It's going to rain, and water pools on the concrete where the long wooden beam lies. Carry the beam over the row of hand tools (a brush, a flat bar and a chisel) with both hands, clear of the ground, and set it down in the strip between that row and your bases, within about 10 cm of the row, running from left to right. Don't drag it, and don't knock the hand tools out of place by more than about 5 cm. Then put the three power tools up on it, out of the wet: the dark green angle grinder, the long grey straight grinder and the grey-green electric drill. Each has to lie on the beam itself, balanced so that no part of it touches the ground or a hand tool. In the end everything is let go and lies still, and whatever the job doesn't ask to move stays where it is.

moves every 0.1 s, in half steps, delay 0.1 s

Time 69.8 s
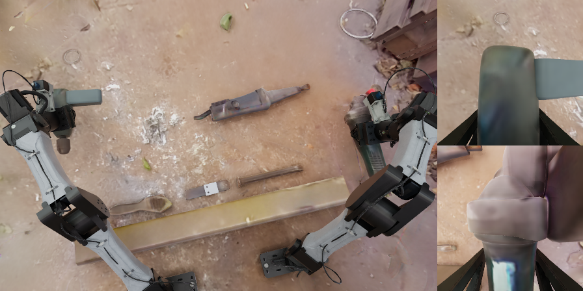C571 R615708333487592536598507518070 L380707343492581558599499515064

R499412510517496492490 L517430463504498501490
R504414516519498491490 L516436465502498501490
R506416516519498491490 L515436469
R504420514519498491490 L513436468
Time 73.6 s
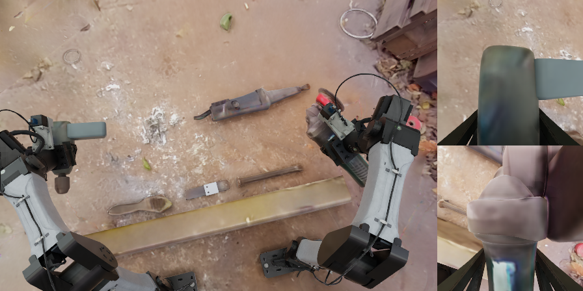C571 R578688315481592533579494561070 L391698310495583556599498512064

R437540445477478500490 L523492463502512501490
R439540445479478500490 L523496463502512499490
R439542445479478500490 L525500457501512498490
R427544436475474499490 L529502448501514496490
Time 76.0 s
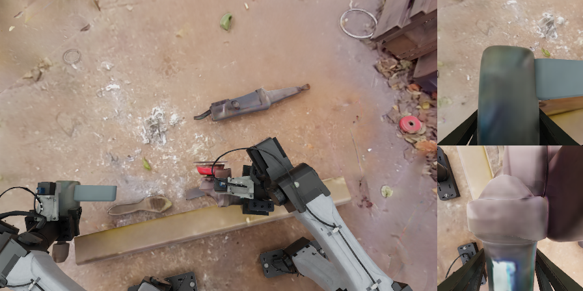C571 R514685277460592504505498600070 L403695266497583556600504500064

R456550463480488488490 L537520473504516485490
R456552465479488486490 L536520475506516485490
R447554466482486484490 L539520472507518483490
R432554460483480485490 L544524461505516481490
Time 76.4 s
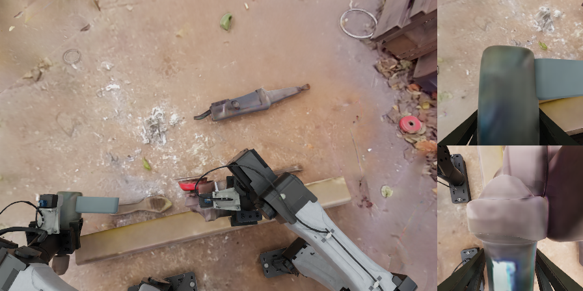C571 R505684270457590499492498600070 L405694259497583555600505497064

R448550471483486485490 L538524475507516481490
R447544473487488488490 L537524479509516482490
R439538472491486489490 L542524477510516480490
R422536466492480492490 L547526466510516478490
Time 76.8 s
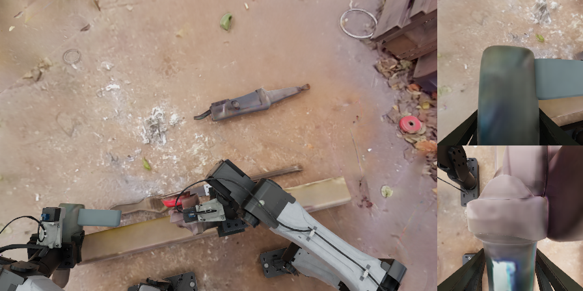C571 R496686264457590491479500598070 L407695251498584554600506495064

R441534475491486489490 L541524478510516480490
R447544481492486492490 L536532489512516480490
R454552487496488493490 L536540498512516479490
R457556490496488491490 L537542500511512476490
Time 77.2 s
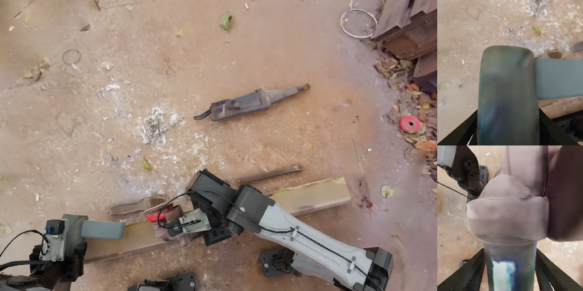C571 R487687259456589486468499595070 L409696245498585553599507491064

R476556489494492486490 L534534505511510476490
R494556492493496481490 L530526513513508477490
R497550497492500483490 L527520514513506477490
R499550498494500484490 L527520514511506474490
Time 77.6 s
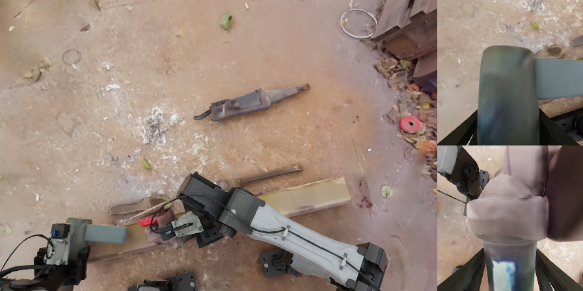C571 R483688258454588485465497593070 L410699243499585553599508489064

R499550498494500484490 L529520514511506474490
R499550498494500484490 L529520514511506474490
R501548496494500484490 L525520515511504476490
R505540497494500486490 L517518513510502480490
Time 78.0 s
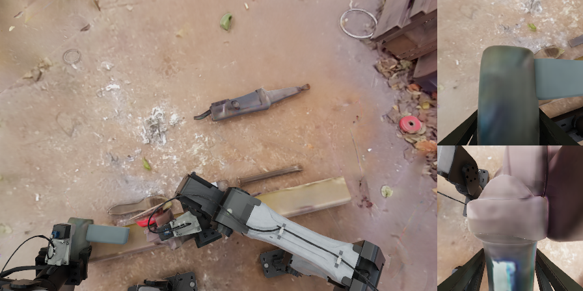C571 R482691257456589484464499593070 L411700244503584554599505487064

R509526498496502491490 L510510509508500488490
R506514500500502494490 L507504506504500493490
R504516501 L505510504
R502522501 L503522503
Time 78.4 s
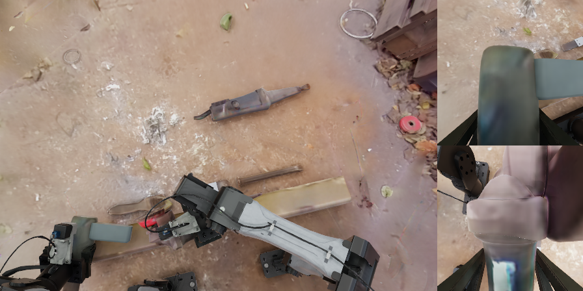C571 R482695257460590483464502593070 L413701245508582557599500486064

R502528501 L502530501
R504528499 L500528500
R504524499 L500522500
R502520499 L500518500
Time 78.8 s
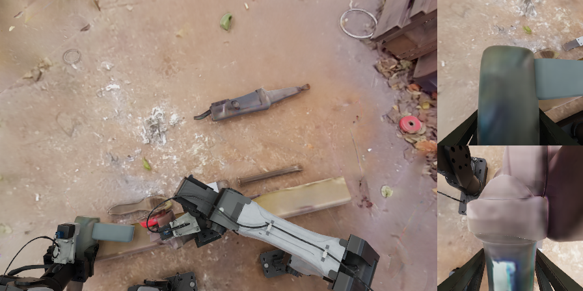C571 R482698257460590483464502593070 L413705245509581558599499486064

R502518499 L500518500
R502518501 L500520500
R502522499 L500520500
R502518499 L502516501
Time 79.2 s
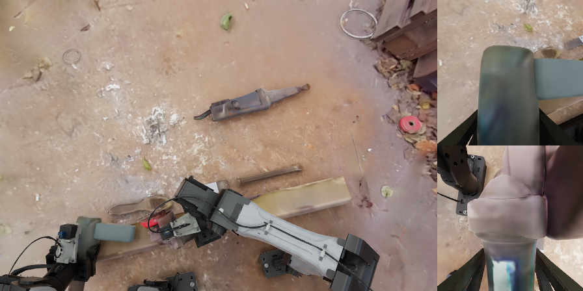C571 R482701257460590483465502594070 L413707245509581558599499486064

R504514499 L504514499
R504510499 L502514499
R504510499 L503512497
R504510501 L503512497
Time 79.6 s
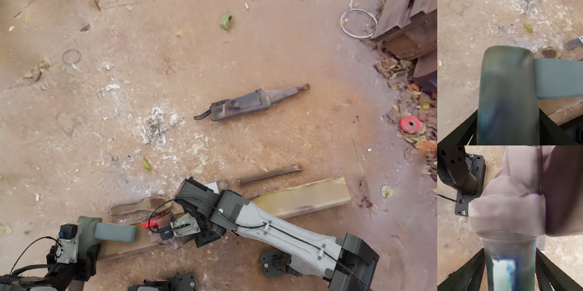C571 R482702257460590483465502594070 L413708245509581558599499486064

R504508501 L503512497
R504508501 L503512497
R504506501 L503510497
R504504501 L501510496
L502508494
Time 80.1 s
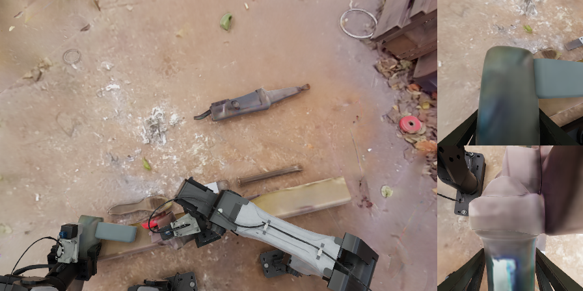C571 R482702257461590483465502594070 L413708246509580559599499487064

L502508494
L500506494
L500506494
L502506499498502499490
L503506505502502499490
R502502499500500500523 L505506504502502499529
R501502498500500500523 L505506504502502499529
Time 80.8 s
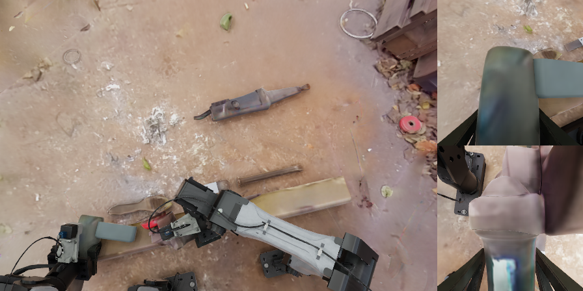C571 R482702257460590483464502593071 L413708246509580560599498487066

R504504499499500498519 L504506501500502500523
R516522502497504487500 L503514490492502500500
R518528503498506485500 L502518486487502501500
R515526504500506485500 L502518484485502500500
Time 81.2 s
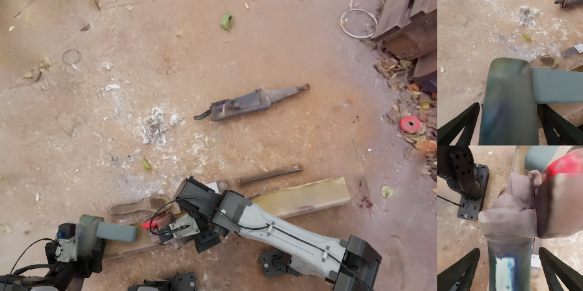C571 R480699256455587482461500592091 L413707248510576565599498487091

R524500509499506487500 L500502471487502501500
R533474516501506490500 L497484460489502503500
R535426524503506497500 L487450442492502508500
R537390531505508504500 L473422428493502517500
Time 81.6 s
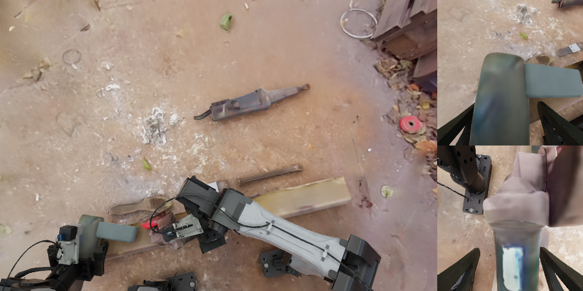C571 R484700256462590479463506593091 L416707246513576563599494487091

R535388539501520504500 L463412423495502524500
R531402544497532503500 L460414422497506526500
R530436556493542496500 L453430437497506526500
R529460566490546491500 L445446451496506528500
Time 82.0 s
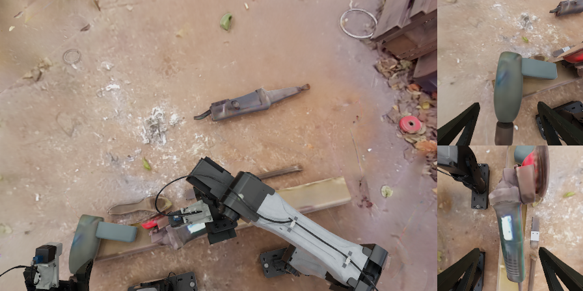C571 R491682263462591483475508596091 L411691235506576565600499492091

R526484576489550488500 L453464468495504524500
R527500582490550485500 L461472477497502518500
R528502585490552485500 L477484485499502512500
R529502587492552483500 L487490488498502508500
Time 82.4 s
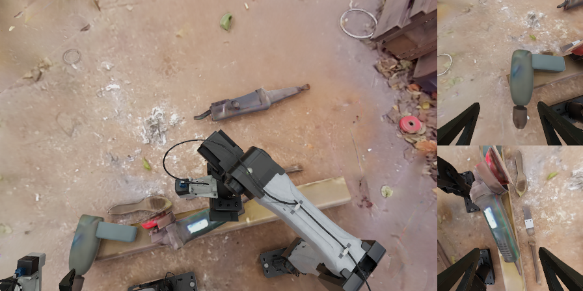C571 R495678275464592487500515599091 L405685231498576564599509491091

R531504588494554484500 L493494490
R534504586495554482500 L493494490
R536506587495554482500 L493494490
R535506589495556482500 L493494490
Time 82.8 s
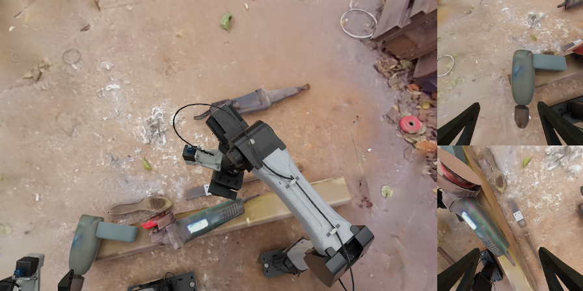C571 R499678290467594492527517595091 L404684230498576565599511491091

R537512589496556484500 L494496492
R538516588496556484500 L498500493
R538522586496558484500 L499502496
R538526586496558484500 L501502496
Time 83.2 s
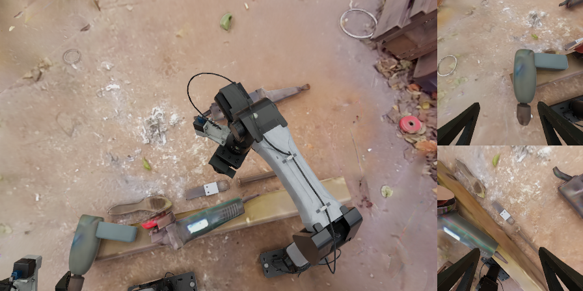C571 R503680303471596497550518585091 L403684230496576565599512491091

R539528584496558484500
R538530586498558485500
R538530586500558485500
R540532588501560488500
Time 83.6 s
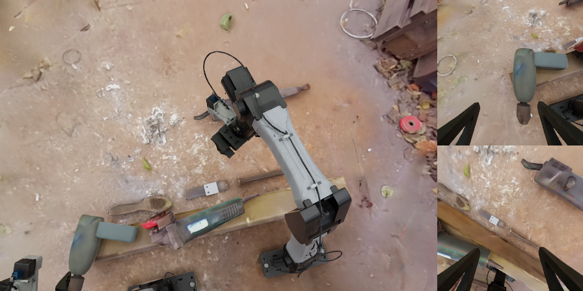C571 R509684317477597501572516567091 L403684229497577564599512490091

R539530590503560488500
R539532590503562488500
R539532590503560488500
R539532590503562488500
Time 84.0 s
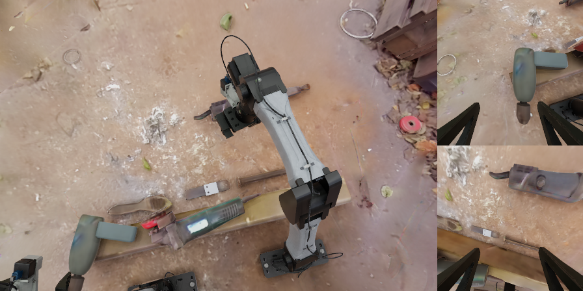C571 R514689332483598507590513542091 L403684229497577564599512490091

R541532591505562489500
R542532587505562491500
R545532585505562491500
R545534585505562491500
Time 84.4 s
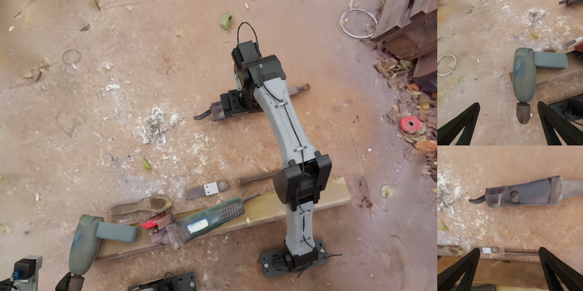C571 R519693346488598513598510515091 L403684229497577564599512490091

R536526556502546492500
R532530549502542492500
R531528546504540493500
R532532549504540493500
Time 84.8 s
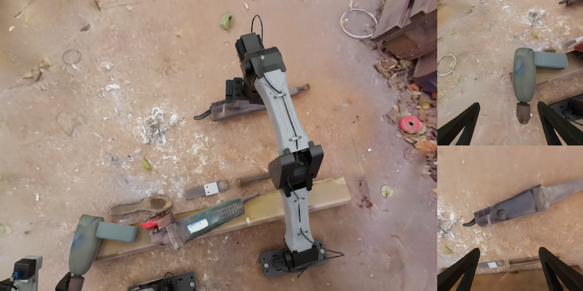C571 R523697356493598517599509493091 L403684229497577564599512490091

R530530533500532494500
R526532524500528494500
R522530519501524496500
R520532518501524496500
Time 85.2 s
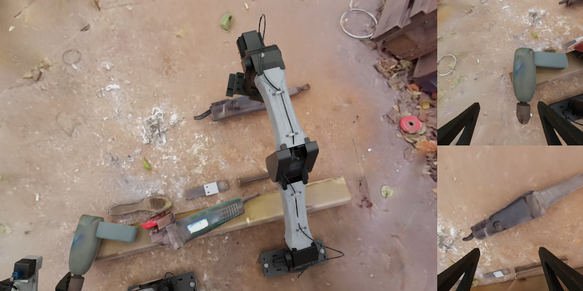C571 R525701361495598519598509480091 L403684229497577564599512490091

R522532510497522495500
R522526510499520496500
R521530512500520494500
R522534510498518493500
